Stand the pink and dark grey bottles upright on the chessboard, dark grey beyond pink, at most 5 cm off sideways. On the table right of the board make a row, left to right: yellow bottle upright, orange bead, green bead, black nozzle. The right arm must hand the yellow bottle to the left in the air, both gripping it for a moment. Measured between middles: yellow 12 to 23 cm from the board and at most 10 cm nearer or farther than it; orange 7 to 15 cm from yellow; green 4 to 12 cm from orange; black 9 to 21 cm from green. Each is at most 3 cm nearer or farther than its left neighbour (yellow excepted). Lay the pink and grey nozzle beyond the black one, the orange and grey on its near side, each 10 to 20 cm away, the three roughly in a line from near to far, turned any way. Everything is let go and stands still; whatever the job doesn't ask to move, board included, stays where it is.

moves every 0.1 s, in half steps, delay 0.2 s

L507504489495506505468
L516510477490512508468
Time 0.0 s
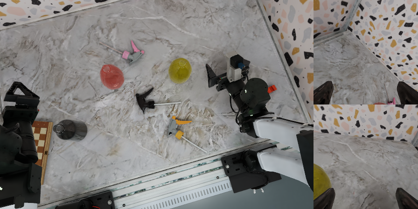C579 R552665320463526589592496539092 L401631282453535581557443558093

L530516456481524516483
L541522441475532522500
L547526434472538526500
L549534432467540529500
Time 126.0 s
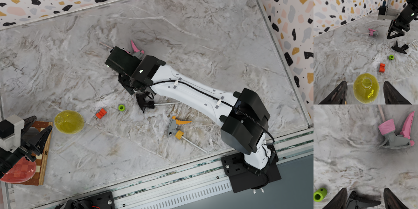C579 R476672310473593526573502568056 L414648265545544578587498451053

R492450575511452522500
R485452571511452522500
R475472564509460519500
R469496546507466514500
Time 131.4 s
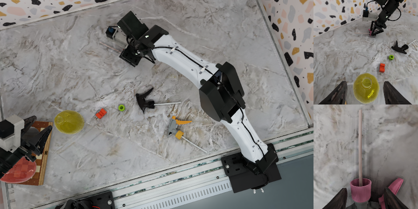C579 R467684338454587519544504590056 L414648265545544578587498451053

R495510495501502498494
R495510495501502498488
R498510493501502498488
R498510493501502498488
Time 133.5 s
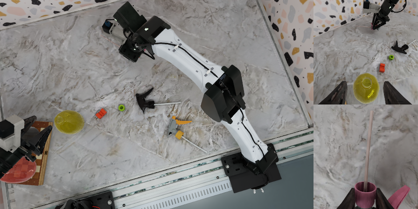C579 R467673336456588517544505590030 L414648265545544578587498451053

R506442500505500505500
R506442500505500505500
R506442502505500505500
R504440501507500506500
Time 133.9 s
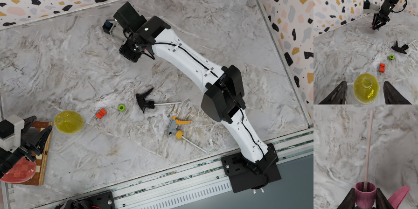C579 R468673336456588516544505590030 L414648265545544578587498451053

R504440501507500506500
R503440503506500508500
R503440503506500508500
R503440503506500508500
R501440502506500508500
R503440503506500508500
R501440502506500508500
R501440502506498508500
R501440502506498508500
R501440502506500508500
R502440501506500508500
R501440502506500508500
R501440502506500508500
R501440502506498508500
R501440502506498508500
R501440502506498508500
R517444490506500508500
R534450480506500508500
R553462466506498508500
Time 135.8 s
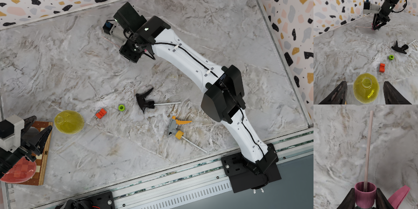C579 R468674335457589516544505590030 L414648265545544578587498451053

R556470469510498511500
R551478479511498511500
R551484481511500511500
R548486482511500513500
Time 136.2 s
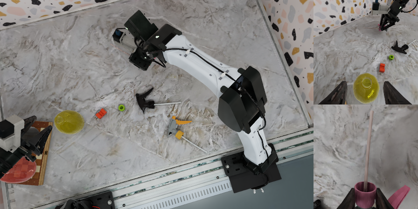C579 R478674327458590514544506590030 L414648265545544578587498451053

R540484484511498513500
R527492493511498513500
R515498500511498513500
R507498504508498510500
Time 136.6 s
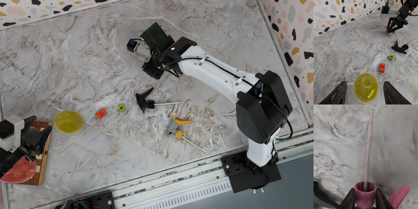C579 R488677321458590515544506589030 L414648265545544578587498451053

R500502506506498508500
R493498512508498508500
R493504511506498508500
R497512505505498505500
